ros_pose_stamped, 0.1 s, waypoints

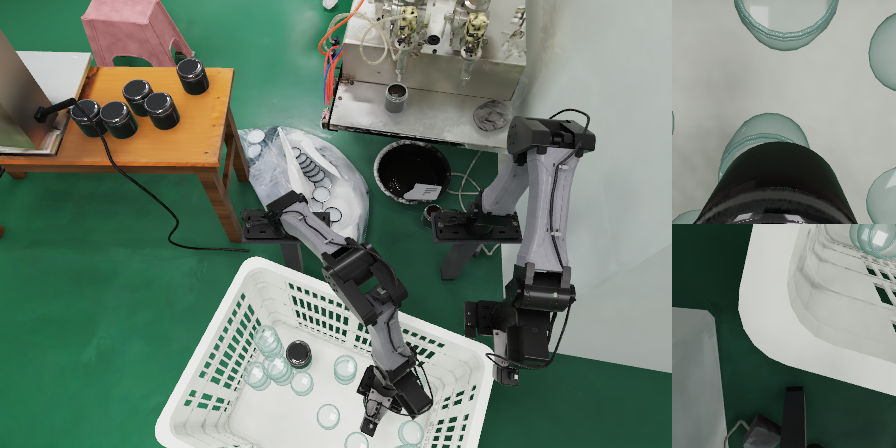R -270 -203 398, -1 0 -100, 10 100 0, 91. L -368 7 126, -22 13 -97, 42 91 2, 62. Camera -492 109 1302, 46 0 -89, 0 -100 0
right_pose: {position: {x: -0.2700, y: -0.2028, z: 0.3982}, orientation: {x: -0.048, y: -0.999, z: 0.001, w: 0.002}}
right_gripper: {position: 0.0911}
left_pose: {position: {x: -0.3684, y: 0.0074, z: 0.1255}, orientation: {x: -0.211, y: -0.969, z: -0.039, w: 0.122}}
left_gripper: {position: 0.0621}

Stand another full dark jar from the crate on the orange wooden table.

right_pose: {position: {x: -0.2702, y: -0.2028, z: 0.3984}, orientation: {x: -0.050, y: -0.999, z: 0.002, w: 0.002}}
right_gripper: {position: 0.0920}
left_pose: {position: {x: -0.3628, y: 0.0084, z: 0.2165}, orientation: {x: -0.214, y: -0.969, z: -0.029, w: 0.124}}
left_gripper: {position: 0.0569}
